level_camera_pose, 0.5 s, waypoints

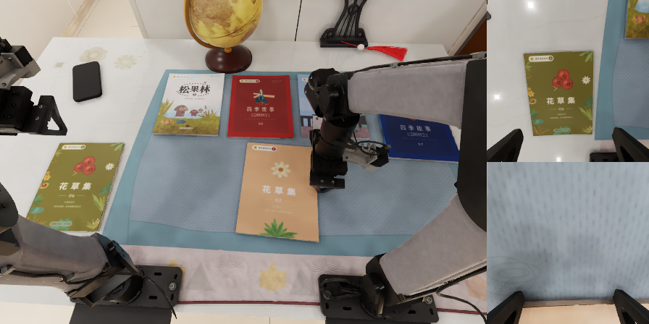R 167 533 293, 5 100 -1, -13 0 -99, 91. L -387 369 298, 3 97 24, 100 -1 -5, 92. Camera 545, -2 86 51, 100 2 0
R542633323505600499487500401091 L403592324503597524600499495092

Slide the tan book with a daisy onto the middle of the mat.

R532633326500600499490499401092
